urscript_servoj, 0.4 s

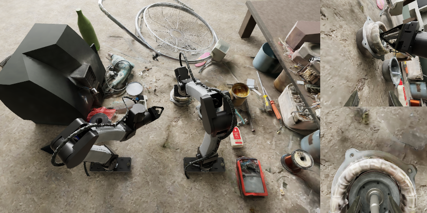R joints 17 99 63 -27 9 16, 392 -140 82, 47 -3 -88, -2 -100 2, 35. L joints -41 74 17 33 4 -61, 258 -11 113, 64 -65 -41, -7 -57 82, 39. Camera -196 -26 920, 51 1 -86, 1 -100 -1
servoj([0.2915, 1.7213, 1.0924, -0.4729, 0.1612, 0.2709]) # right
rq_move(159) # right
servoj([-0.7165, 1.2959, 0.2966, 0.5828, 0.0679, -1.0708]) # left
rq_move(148) # left

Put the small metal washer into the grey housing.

servoj([0.2870, 1.7345, 1.0414, -0.4136, 0.1510, 0.2721]) # right
rq_move(166) # right
rq_move(147) # left
